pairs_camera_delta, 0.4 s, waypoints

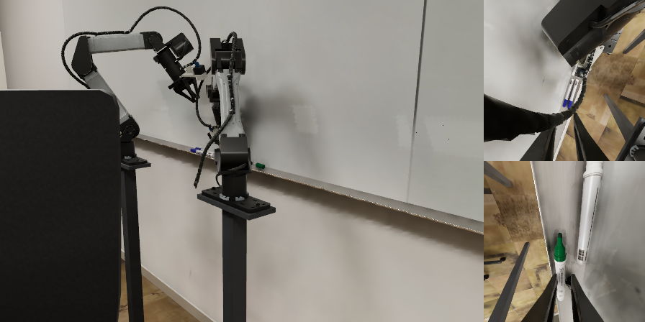R -28 -15 1457, 24 90 38, 76 -41 50, 21. L -172 -232 1514, 56 78 28, -44 57 -70, 26. Camera 330, 0 -98 -22

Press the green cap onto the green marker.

R: position x=+0 y=+6 z=+10 rotation rx=-0.3 ry=+0.0 rz=-0.1 grip=-1 | L: position x=+0 y=+0 z=+0 rotation rx=+0.1 ry=-0.2 rz=-0.3 grip=-1
